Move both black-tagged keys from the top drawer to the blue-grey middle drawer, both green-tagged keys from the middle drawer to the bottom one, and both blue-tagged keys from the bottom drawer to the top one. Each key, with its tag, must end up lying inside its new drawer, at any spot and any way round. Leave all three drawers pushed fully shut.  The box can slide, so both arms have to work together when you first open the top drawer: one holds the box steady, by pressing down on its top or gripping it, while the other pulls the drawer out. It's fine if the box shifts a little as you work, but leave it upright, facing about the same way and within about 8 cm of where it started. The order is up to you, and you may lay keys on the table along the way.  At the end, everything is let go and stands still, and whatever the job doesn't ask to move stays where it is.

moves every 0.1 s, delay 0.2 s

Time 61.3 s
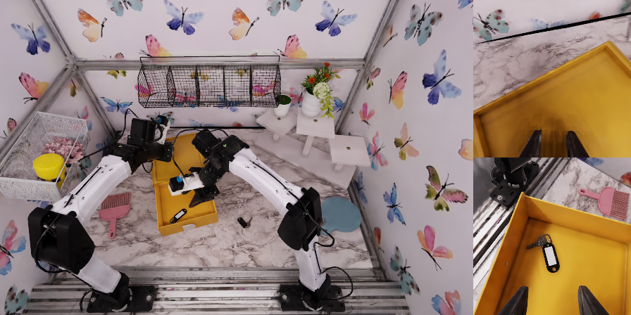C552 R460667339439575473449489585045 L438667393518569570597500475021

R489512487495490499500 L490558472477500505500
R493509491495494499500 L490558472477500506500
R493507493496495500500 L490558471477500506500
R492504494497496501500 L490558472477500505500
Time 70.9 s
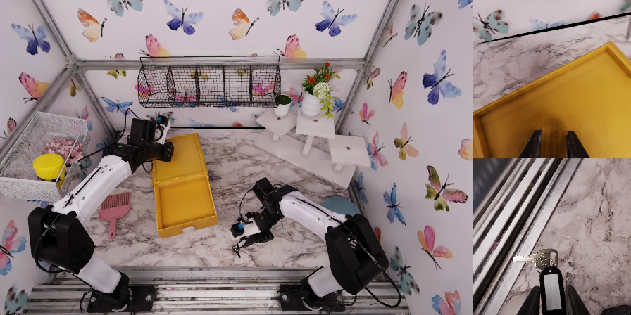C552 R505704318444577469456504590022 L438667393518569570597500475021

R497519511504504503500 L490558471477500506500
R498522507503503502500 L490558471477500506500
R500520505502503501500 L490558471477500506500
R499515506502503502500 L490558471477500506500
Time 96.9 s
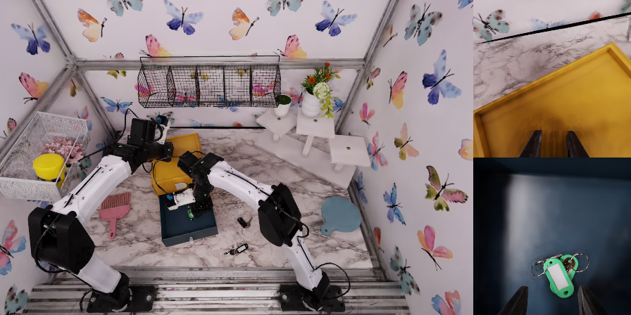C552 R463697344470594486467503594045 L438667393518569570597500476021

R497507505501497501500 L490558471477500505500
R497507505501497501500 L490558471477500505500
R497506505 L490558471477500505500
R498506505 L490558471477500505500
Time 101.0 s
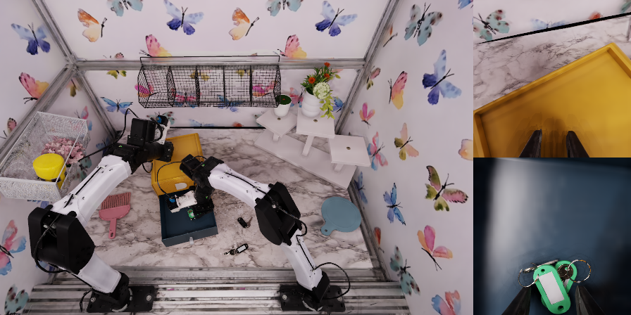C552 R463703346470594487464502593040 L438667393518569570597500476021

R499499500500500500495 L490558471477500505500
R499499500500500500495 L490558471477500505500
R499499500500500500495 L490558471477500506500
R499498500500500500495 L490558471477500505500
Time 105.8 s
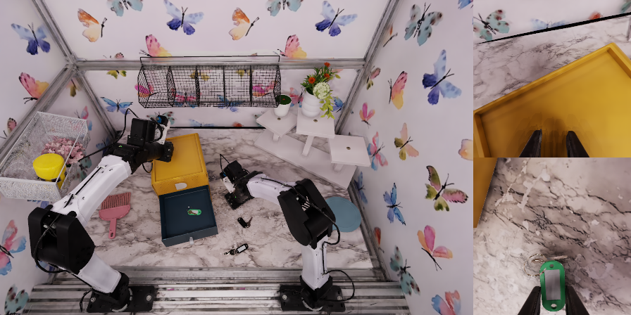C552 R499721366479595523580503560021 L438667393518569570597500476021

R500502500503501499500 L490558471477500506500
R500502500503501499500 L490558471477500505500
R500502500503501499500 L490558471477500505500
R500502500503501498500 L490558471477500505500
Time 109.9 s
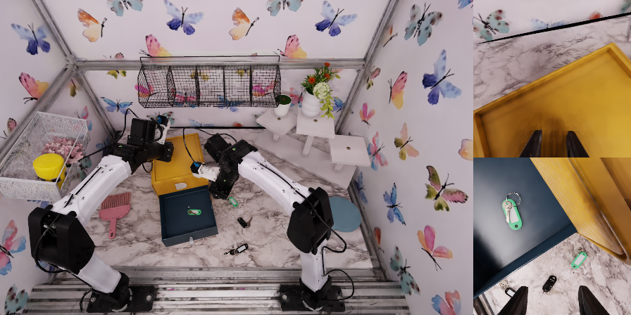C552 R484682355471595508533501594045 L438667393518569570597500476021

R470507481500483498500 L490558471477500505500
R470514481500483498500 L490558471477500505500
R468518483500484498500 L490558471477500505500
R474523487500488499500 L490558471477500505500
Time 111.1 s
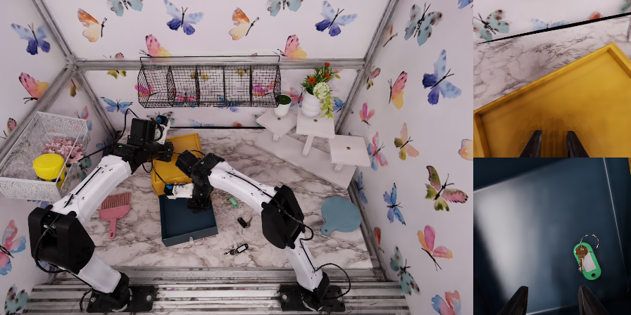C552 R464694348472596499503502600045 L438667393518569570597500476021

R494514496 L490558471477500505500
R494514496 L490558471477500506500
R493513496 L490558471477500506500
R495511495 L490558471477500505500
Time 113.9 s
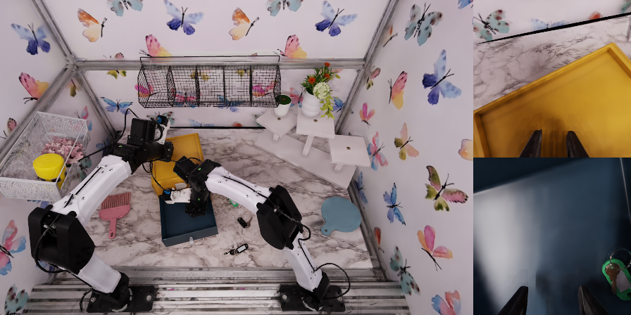C552 R461700347472596499501501600045 L438667393518569570597500476021

R501497508517496497495 L490558471477500506500
R500492511522494498495 L490558471477500506500
R499484516527494499495 L490558471477500505500
R499483519529494499495 L490558471477500505500
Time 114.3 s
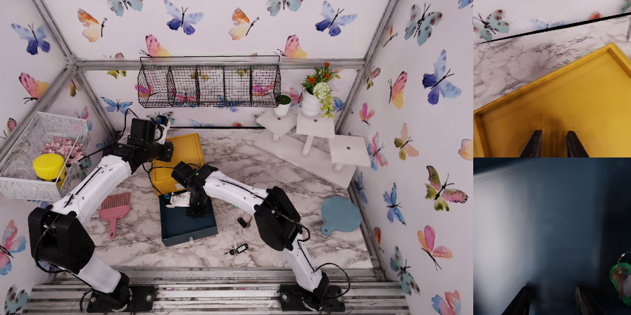C552 R462703347476597506499494600039 L438667393518569570597500476021

R499484523530494499495 L490558471477500505500
R500485526530495499495 L490558471477500505500
R500486529530496500495 L490558471477500505500
R501487530530496500495 L490558471477500505500
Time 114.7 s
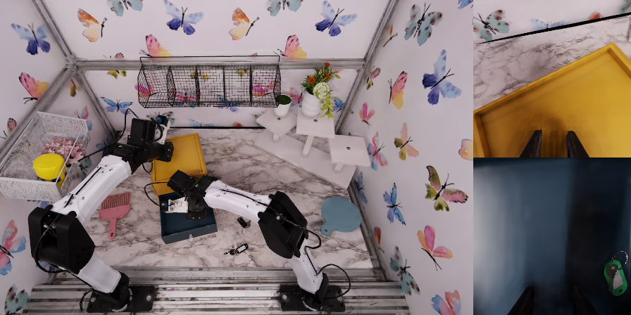C552 R461702348476593527491471595032 L438667393518569570597500476021

R501489532528497500495 L490558471477500506500
R501490531526498499495 L490558471477500506500
R501491526520499499495 L490558471477500505500
R502491521516499499495 L490558471477500505500
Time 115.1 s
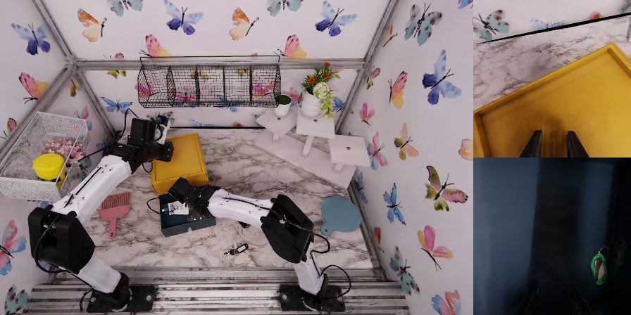C552 R460701355474584548487447584025 L438667393518569570597500476021

R501492518513498500495 L490558471477500505500
R501492517513498500495 L490558471477500505500
R501492516512499501495 L490558471477500505500
R501492516511499501495 L490558471477500505500
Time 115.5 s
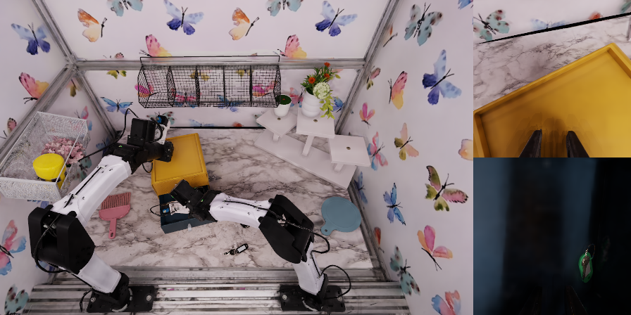C552 R460701360473576559484436575018 L438667393518569570597500476021

R501492516511500501495 L490558471477500505500
R501492514509500501495 L490558471477500506500
R501491512507501501495 L490558471477500506500
R501491511505501502495 L490558471477500505500
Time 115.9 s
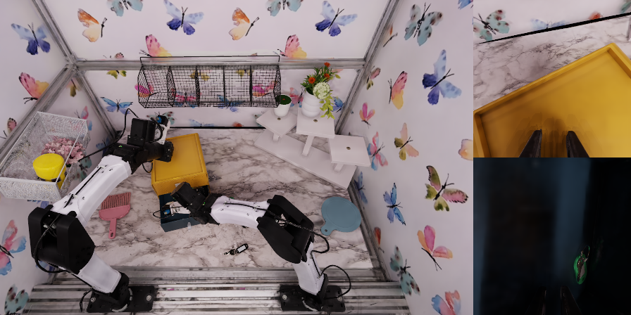C552 R459702362472571565483430569012 L438667393518569570597500476021

R501491510504501502500 L490558471477500505500
R502492509504501502500 L490558471477500505500
R501492508504501502500 L490558471477500505500
R501491508503502502500 L490558471477500505500
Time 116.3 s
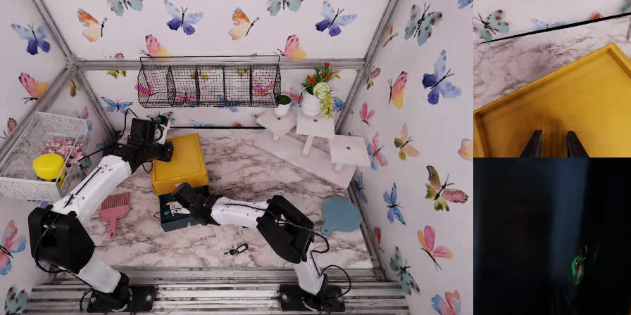C552 R459702363472569566482428567002 L438667393518569570597500476021

R501490509503502502500 L490558471477500505500
R501490509503502502500 L490558471477500506500
R501490509503502502500 L490558471477500505500
R501490509503502502500 L490558471477500505500
R501490509503502502500 L490558471477500505500
R500490507503501502500 L490558471477500506500
R499491507503501502500 L490558471477500506500
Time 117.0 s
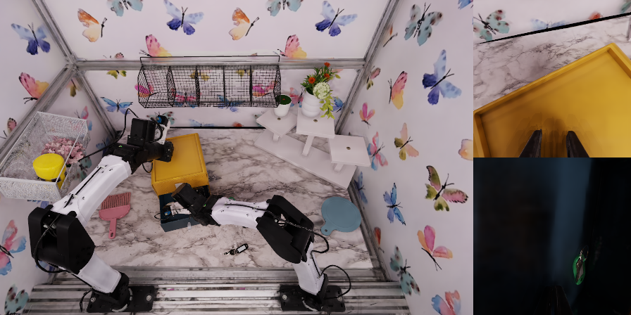C552 R459702363472569567481428567002 L438667393518569570597500476021

R499491505502501502500 L490558471477500505500
R499492504 L490558471477500505500
R499493503 L490558471477500505500
R499493503 L490558471477500505500
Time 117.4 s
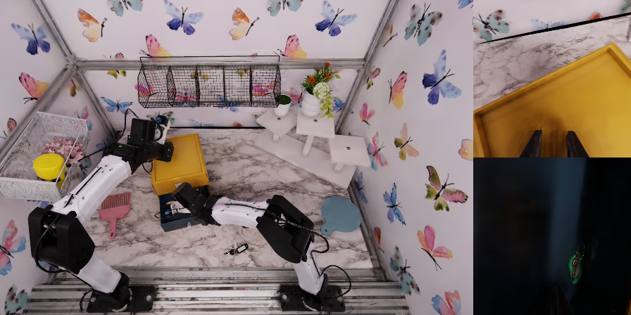C552 R460701364472568568482427566002 L438667393518569570597500476021

R499493503 L490558471477500505500
R499493503 L490558471477500505500
R499493503 L490558471477500505500
R499493503 L490558471477500506500
R498493503 L490558471477500506500
R498493502 L490558471477500505500
R498494501 L490558471477500505500
R499495501 L490558471477500505500
R499496500 L490558471477500505500
R500494495 L490558471477500505500
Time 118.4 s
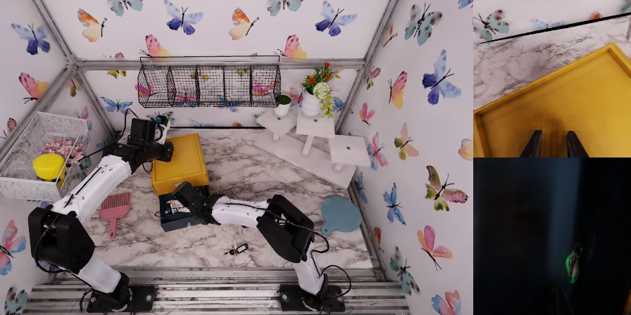C552 R460701365472567568483426565002 L438667393518569570597500475021

R502493490 L490558471477500505500
R503493485 L490558471477500505500
R506494480 L490558471477500506500
R506496476 L490558471477500506500
R505499474 L490558471477500505500
R503500480 L490558471477500505500
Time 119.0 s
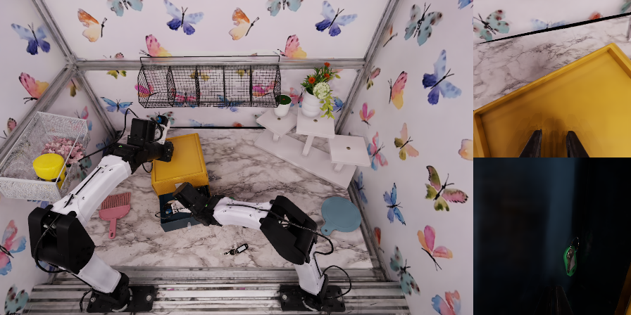C552 R461699363473567569483426565002 L438667393518569570597500475021

R503500481 L490558471477500505500
R503500482 L490558471477500505500
R504500481 L490558471477500505500
R503500483 L490558471477500505500
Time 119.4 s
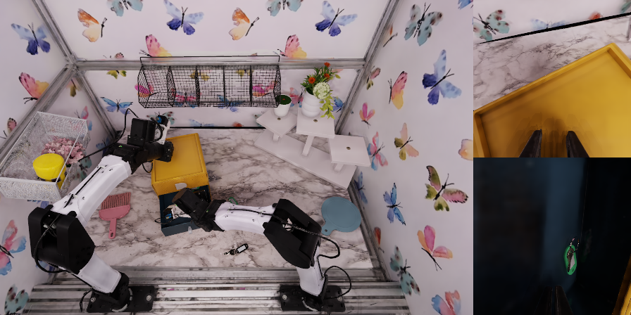C552 R462699359473566570483425564002 L438667393518569570597500475021

R503500484 L490558471477500506500
R503500483 L490558471477500506500
R503500482 L490558471477500505500
R503500483 L490558471477500505500
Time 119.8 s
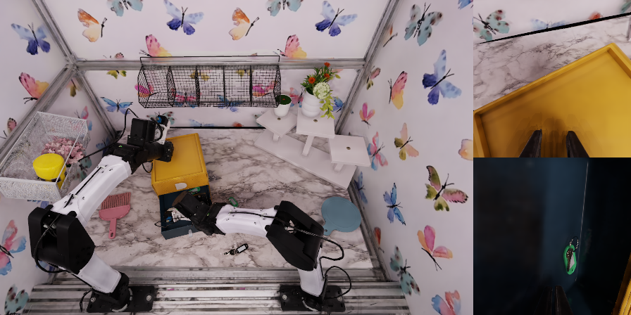C552 R463699356472566570484425564002 L438667393518569570597500475021

R503501486 L490558471477500505500
R503502489 L490558471477500505500
R503502490 L490558471477500505500
R503502490 L490558471477500505500
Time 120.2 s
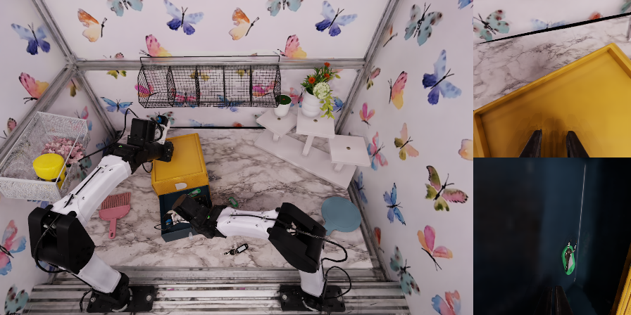C552 R463698354472566570484425564002 L438667393518569570597500475021

R503502490 L490558471477500506500
R502502491 L490558471477500506500
R502502490 L490558471477500505500
R502502492 L490558471477500505500
R502502493 L490558471477500505500
R502502494 L490558471477500505500
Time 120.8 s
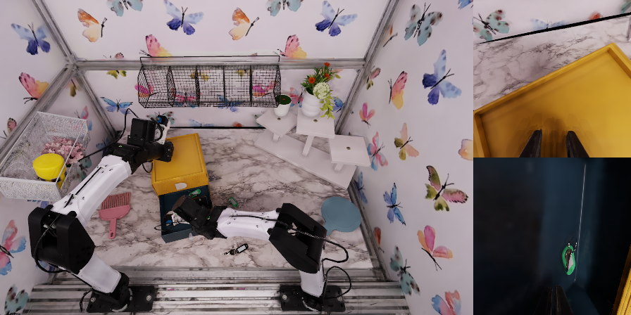C552 R463698353472566570484425564002 L438667393518569570597500475021

R502501494 L490558471477500505500
R502502494 L490558471477500505500
R502501494 L490558471477500506500
R502501494 L490558471477500506500
R502502494 L490558471477500505500
R502501494 L490558471477500505500
R502502494 L490558471477500505500
R502502494 L490558471477500505500
R502502494 L490558471477500505500
R502502494 L490558471477500505500
R502502494 L490558471477500505500
R501501494 L490558471477500506500
R500501496 L490558471477500506500
R500501498 L490558471477500505500
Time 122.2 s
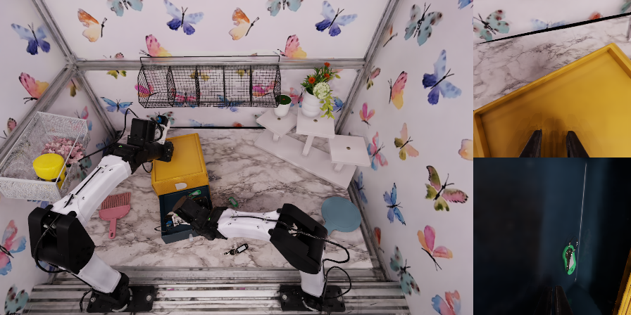C552 R463698353472566570484425565002 L438667393518569570597500475021

R501501499 L490558471477500505500
R501501499 L490558471477500505500
R502501496 L490558471477500505500
R503501493 L490558471477500505500
R503501491 L490558471477500505500
R504502491 L490558471477500506500
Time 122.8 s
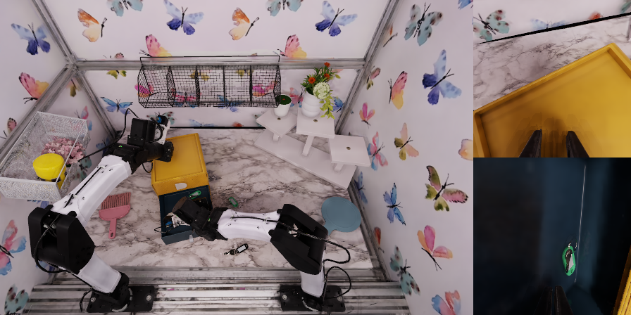C552 R463698352471566569484425565002 L438667393518569570597500475021

R503502494 L490558471477500506500
R503502497 L490558471477500505500
R500501507 L490558471477500505500
R498500515 L490558471477500505500
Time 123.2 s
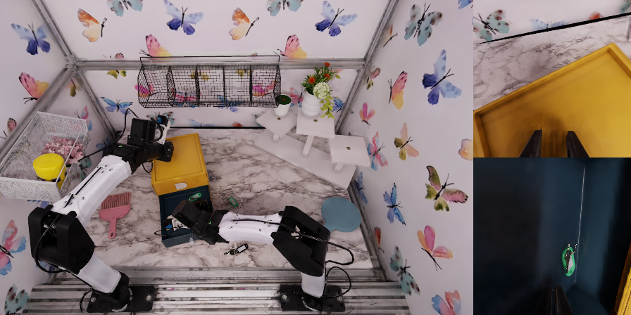C552 R464698349471566569484425565002 L438667393518569570597500475021

R496500523 L490558471477500505500
R493500529 L490558471477500505500
R494505524 L490558471477500505500
R495511520498498497500 L490558471477500506500
R494512517498497497500 L490558471477500506500
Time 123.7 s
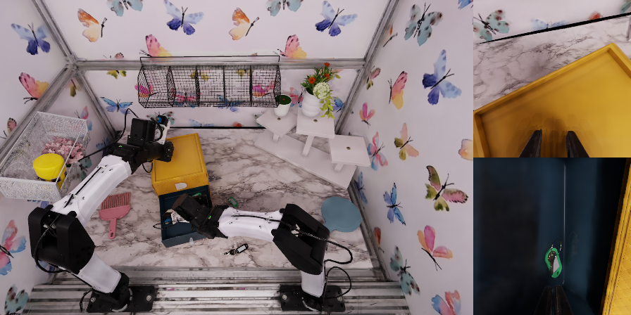C552 R463695355471565571487424564002 L438667393518569570597500475021

R492510518498498497500 L490558471477500505500
R493509517499498498500 L490558471477500505500
R494509516 L490558471477500505500
R496510515499498498500 L490558471477500505500
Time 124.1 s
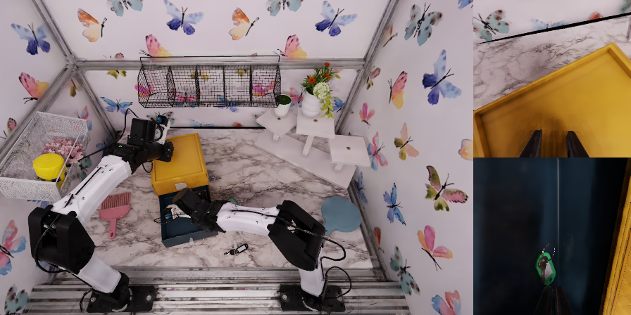C552 R462696358471565570486425564002 L438667393518569570597500475021

R494509516 L490558471477500505500
R493508516 L490558471477500505500
R493507516 L490558471477500506500
R493507512 L490558471477500506500
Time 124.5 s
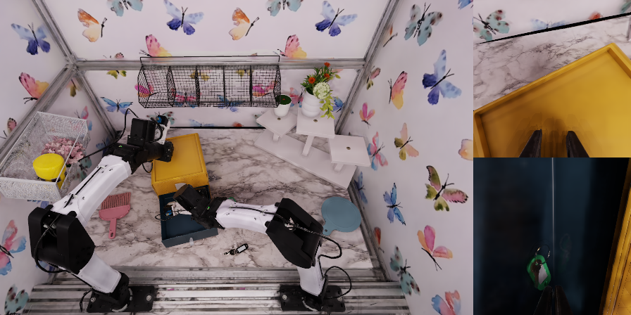C552 R462697361471566570485425564002 L438667393518569570597500475021

R494508510 L490558471477500505500
R495508508 L490558471477500505500
R495508508 L490558471477500505500
R495508508 L490558471477500505500
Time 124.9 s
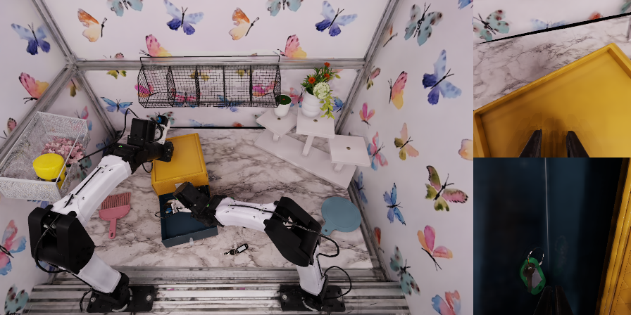C552 R461696363471566570485425564002 L438667393518569570597500475021

R495508508 L490558471477500505500
R495508508 L490558471477500505500
R495508508 L490558471477500506500
R497507507 L490558471477500506500
R498503504 L490558471477500505500
R498499502 L490558471477500505500
R497498501 L490558471477500505500
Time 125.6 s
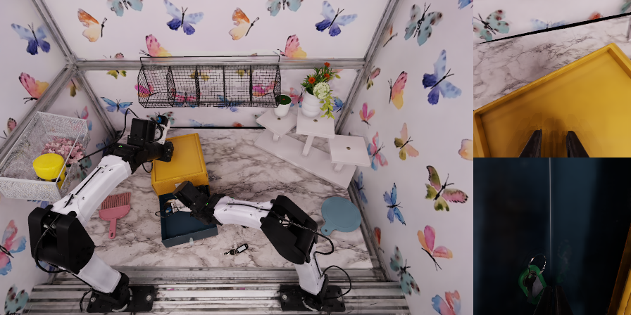C552 R461699364472567569483426565002 L438667393518569570597500475021

R498498501 L490558471477500505500
R498499501 L490558471477500505500
R498499501 L490558471477500505500
R498499501 L490558471477500506500
R498499501 L490558471477500506500
R498499501 L490558471477500505500
L490558471477500505500
L490558471477500505500
L490558471477500505500
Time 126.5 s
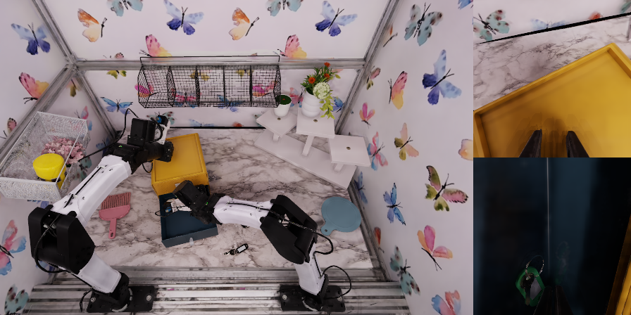C552 R460698365471566569484425565002 L438667393518569570597500475021

L490558471477500505500
L490558471477500505500
L490558471477500506500
R501503499 L490558471477500506500
R501507499 L490558471477500505500
R501509499 L490558471477500505500
R502512498 L490558471477500505500
R503513497 L490558471477500505500
R504513496 L490558471477500505500
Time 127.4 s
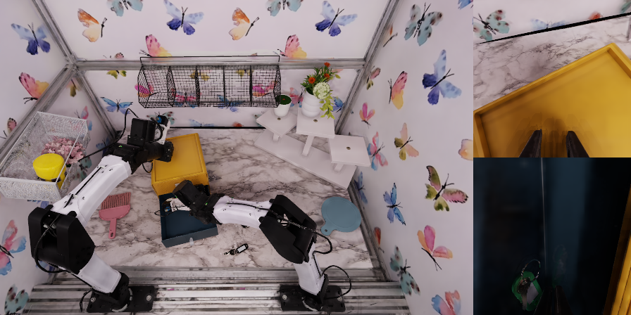C552 R459698365470565570485425564002 L438667393518569570597500475021

R505512496 L490558471477500505500
R506512496498500497500 L490558471477500506500
R507511492498500497500 L490558471477500506500
R508511488498500497500 L490558471477500505500
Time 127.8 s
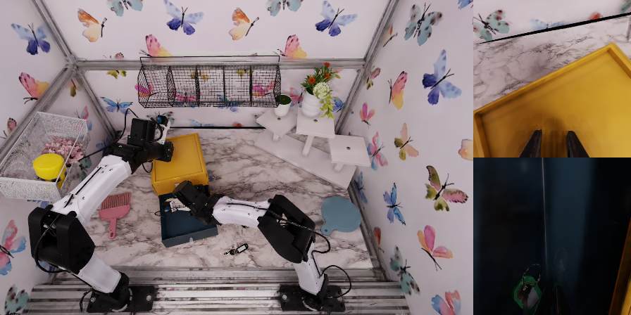C552 R459699366470565570485424564002 L438667393518569570597500475021

R508510488498500497500 L490558471477500505500
R509508488 L490558471477500505500
R507503487 L490558471477500505500
R507502486 L490558471477500505500
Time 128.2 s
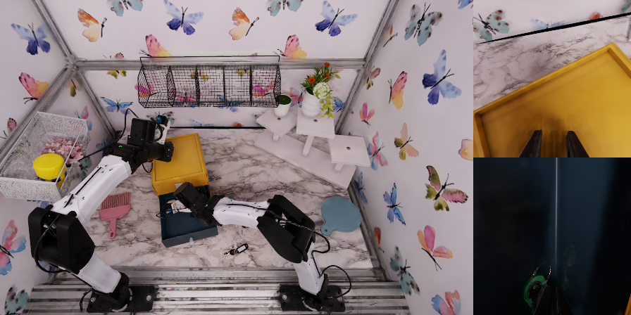C552 R460701365471566569484425564002 L438667393518569570597500475021

R507500484 L490558471477500505500
R507500481 L490558471477500505500
R508500481 L490558471477500506500
R508500483 L490558471477500506500
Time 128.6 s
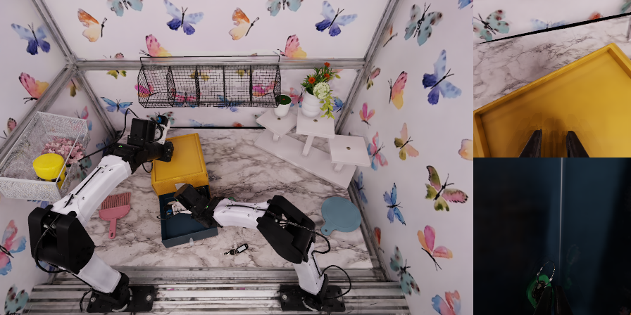C552 R460702364471566570484425564002 L438667393518569570597500475021

R508500487 L490558471477500505500
R507500489 L490558471477500505500
R507500489 L490558471477500505500
R507500489 L490558471477500505500
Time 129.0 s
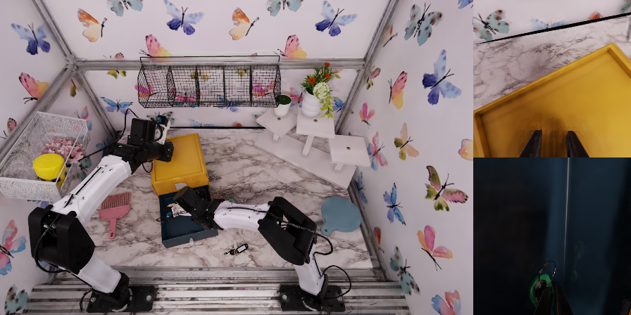C552 R460702362471566569484425564002 L438667393518569570597500475021

R507500489 L490558471477500505500
R507500489 L490558471477500505500
R508500489 L490558471477500506500
R507500491 L490558471477500506500
R506500495 L490558471477500505500
R505500498 L490558471477500505500
R505500498 L490558471477500505500
